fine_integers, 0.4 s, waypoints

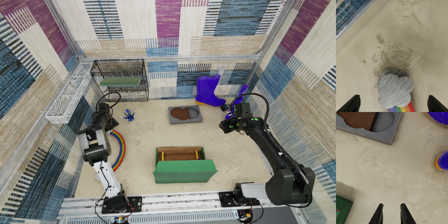R 348 -268 181, 54 19 -82, 34 -94 1, 22. L 439 461 45, 21 28 -94, 74 -67 -4, 83. Camera -104 67 878, 63 -2 -77, -4 -100 -1
34825,-26799,18094,-28677,-5004,-8962,2151,43905,46115,4548,-26810,-11699,-4601,8298

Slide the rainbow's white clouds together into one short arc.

34806,-26813,18072,-28678,-5004,-8960,2226,44576,46362,946,-26641,-11785,-4945,8430
